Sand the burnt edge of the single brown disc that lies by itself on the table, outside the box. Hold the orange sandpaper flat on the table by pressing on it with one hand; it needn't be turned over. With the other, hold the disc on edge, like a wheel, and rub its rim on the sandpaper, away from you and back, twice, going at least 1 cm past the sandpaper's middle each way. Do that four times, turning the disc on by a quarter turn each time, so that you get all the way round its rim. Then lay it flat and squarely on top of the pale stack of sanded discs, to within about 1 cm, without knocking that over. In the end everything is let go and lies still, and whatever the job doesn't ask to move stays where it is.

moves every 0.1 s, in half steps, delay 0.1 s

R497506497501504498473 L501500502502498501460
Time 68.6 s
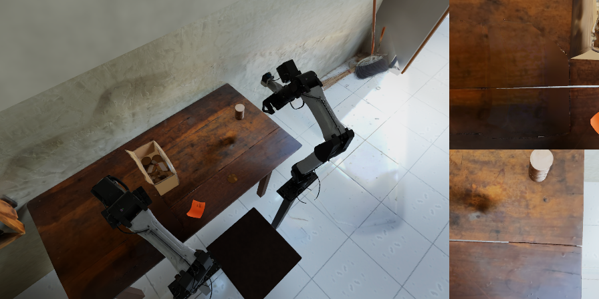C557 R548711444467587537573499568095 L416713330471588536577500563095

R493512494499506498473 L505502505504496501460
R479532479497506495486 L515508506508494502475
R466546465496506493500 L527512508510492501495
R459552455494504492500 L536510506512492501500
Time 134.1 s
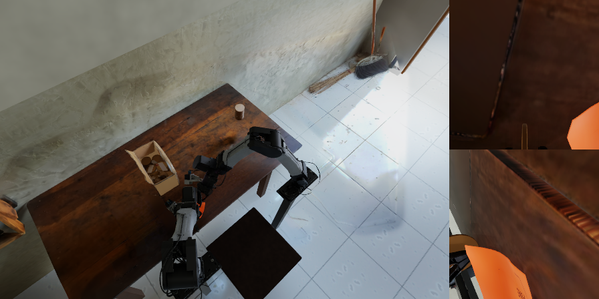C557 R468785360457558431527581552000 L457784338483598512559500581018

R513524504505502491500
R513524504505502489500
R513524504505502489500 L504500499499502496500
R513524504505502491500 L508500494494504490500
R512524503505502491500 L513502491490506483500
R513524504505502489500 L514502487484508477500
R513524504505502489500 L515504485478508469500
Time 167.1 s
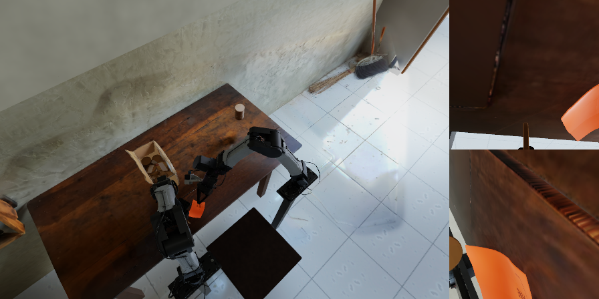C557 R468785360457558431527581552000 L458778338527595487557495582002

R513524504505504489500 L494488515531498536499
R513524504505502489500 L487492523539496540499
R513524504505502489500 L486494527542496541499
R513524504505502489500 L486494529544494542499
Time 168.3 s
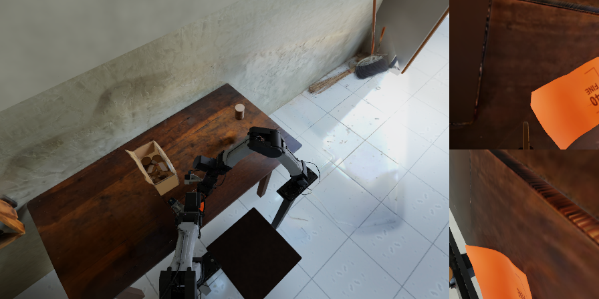C557 R468785360457558431527581552000 L460776340480592535567487573002

R513524504505502489500 L495466553561488540499
R513524504505502489500 L499462556562488536499
R513524504505504489500 L501460556565486535499
R512524503505504489500 L503454555567486534499
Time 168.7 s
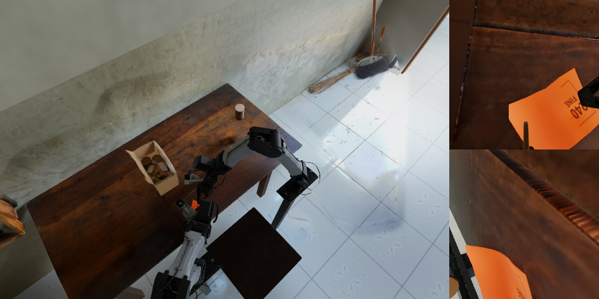C557 R468785360457558431527581552000 L463776344466578553572486567002

R513524504505502489500 L508452554568488532499
R513524504505502489500 L510448553569488528499
R513524504505502489500 L512452547568490525499
R512524503505502489500 L515454542566490523499
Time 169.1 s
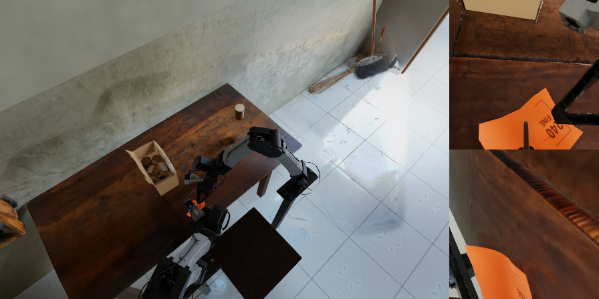C557 R468785360457558431527581552000 L466775350456558568577485562002

R513524504505502489500 L510472530550494522499
R513524504505504489500 L509484521535496522499
R512524503505502491500 L502492515522496519499
R512524503505502491500 L498498508513496514499
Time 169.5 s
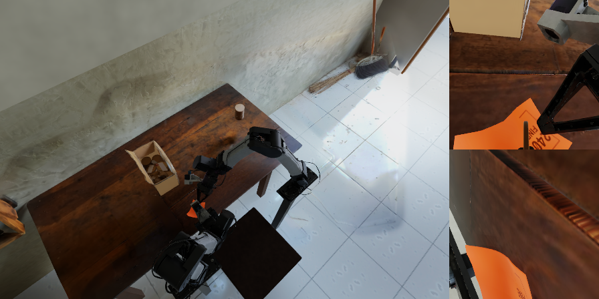C557 R468785360457558431527581552000 L468778353450543575580490559002

R513524504505504489500 L495500503507496510499
R513524504505504489500 L495494503509496507499
R513524504505502489500 L496496501507496506499
R513524504505502489500 L497494503507496506499
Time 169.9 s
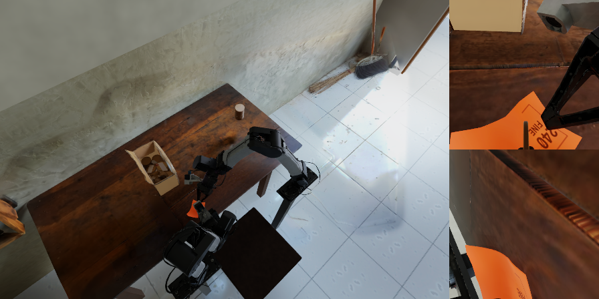C557 R468785360457558431527581552000 L468782352448543574581496559002

R513524504505502491500 L499496504504496507499
R513524504505504489500 L500494506507496506499
R513524504505502489500 L501500504505498505499
R513524504505502489500 L499504502501498504499
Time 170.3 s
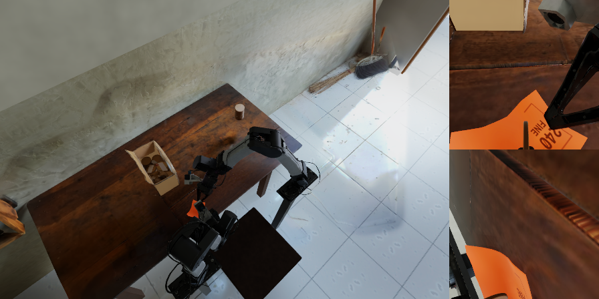C557 R468785360457558431527581552000 L467783353445542573580500560002

R512524503505502491500 L500506500
R513524504505502489500 L502506501
R513524504505504489500 L504508499500502500499
R513524504505504489500 L504508499
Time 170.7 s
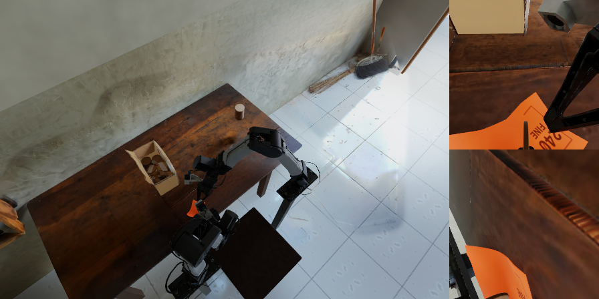C557 R468785360457558431527581552000 L467783353444540572579502561002

R513524504505502489500 L504506499
R513524504505502489500 L505508497
R512524503505502491500 L505508497
R513524504505502489500 L505508497
R513524504505502491500 L503508497
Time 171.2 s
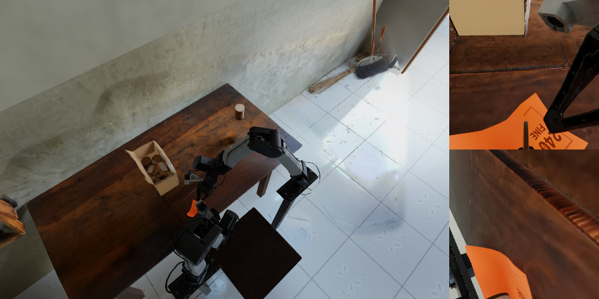C557 R468785360457558431527581552000 L467783353443539572579503561002

R513524504505502489500 L501506496
R513524504505502489500 L501508496
R513524504505504489500 L501508496
R513524504505504489500 L501506496
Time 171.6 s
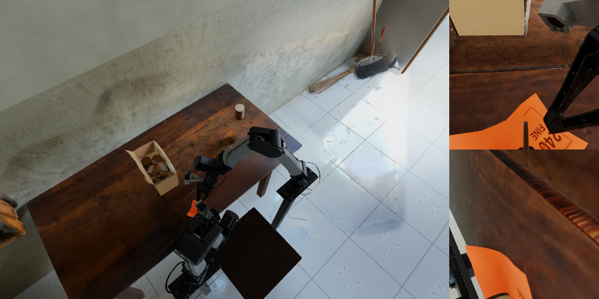C557 R468785360457558431527581552000 L467783353443539572579502561002

R513524504505502489500 L501506496
R513524504505502489500 L502506499
R513524504505502489500 L501506498
R513524504505502489500 L501506498
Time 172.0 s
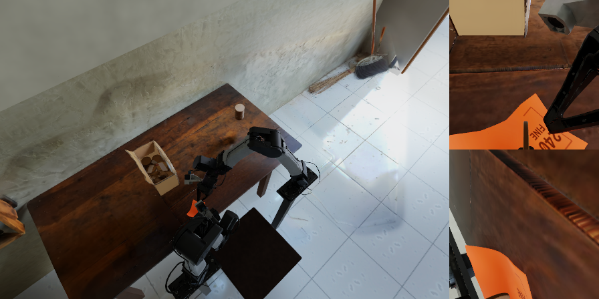C557 R468785360457558431527581552000 L467783353443539573579502561002

R513524504505502489500 L502506499
R513524504505504489500 L502506499
R513524504505502489500 L502506499
R513524504505502489500 L498502501497500497499
R513524504505502489500 L495500505499496498499
R513524504505502489500 L485500515499490498499
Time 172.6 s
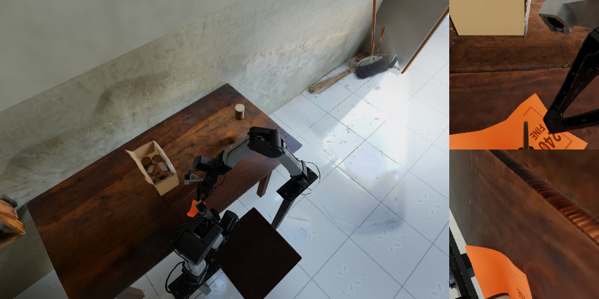C557 R468785360457558431527581552000 L467783353443539573579501561002

R513524504505504489500 L476500525501482498499
R513524504505502489500 L467500530501478498499
R513524504505502489500 L465502529500478500499
R513524504505502489500 L464502525500478500499
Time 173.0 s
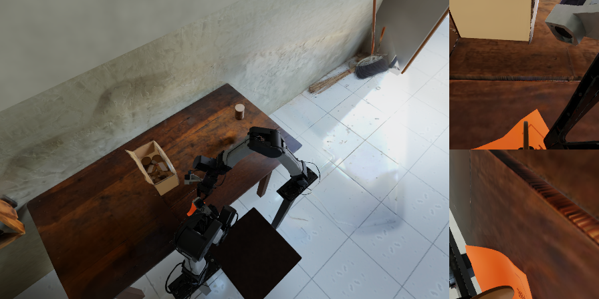C557 R468785360457558431527581552000 L465783357439540569574499567002

R513524504505502489500 L464502525499478502499
R513524504505502489500 L467502520499482502499
R513524504505502489500 L473502515499484502499
R513524504505502491500 L482502505499490502499
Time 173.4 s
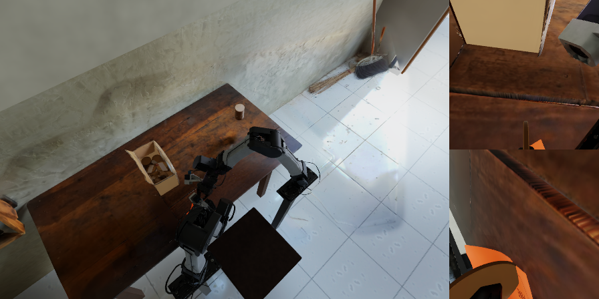C557 R468785360457558431527581552000 L461783362434540563568498573002

R513524504505502489500 L485504500499492504499
R513524504505502489500 L491504493497496503499
R513524504505502489500 L497504489497498503499
R513524504505502489500 L506506479495504505499
R512524503505502491500 L515506469495510505499
R513524504505502489500 L524508459492516506499
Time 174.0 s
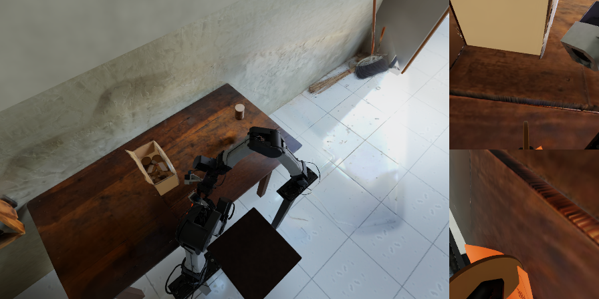C557 R468785360457558431527581552000 L460783362433539563568498573002

R513524504505502489500 L530508452492522506499
R513524504505502491500 L531510450490524506499
R513524504505502489500 L528510452490524506499
R513524504505502489500 L522508460492518506499
